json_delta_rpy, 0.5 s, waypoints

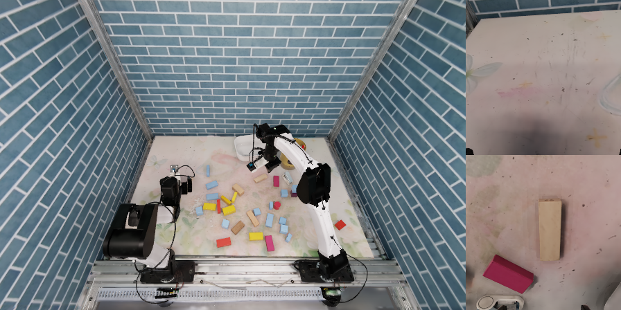R 433 -111 115, 3 1 -100, 87 49 3, 47. L 381 320 97, 91 13 -40, 9 -99 -11, 94. Camera -122 62 884, 64 -1 -77, 0 -100 1

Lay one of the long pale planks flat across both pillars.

{"right": {"position": {"x": 8.6, "y": 15.9, "z": -95.1}, "rotation": {"roll": -1.3, "pitch": 1.9, "yaw": 0.1}}, "left": {"position": {"x": 0.0, "y": 0.2, "z": 0.1}}}
